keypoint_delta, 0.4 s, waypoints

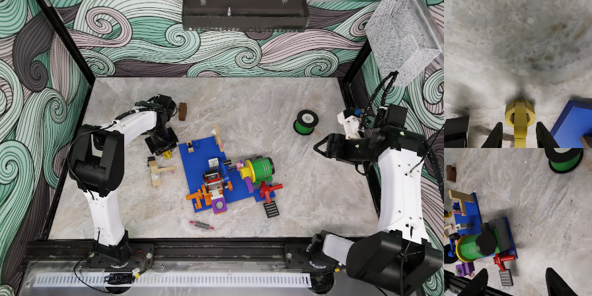R 307 669 359, -41 81 42, 89 45 0, 58. L -201 858 449, -1 100 0, 87 1 50, 35. Camera 890, 1 88 48, 100 -1 0

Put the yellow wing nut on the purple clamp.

R500500500504502500496498500 L500499501470500482531500517
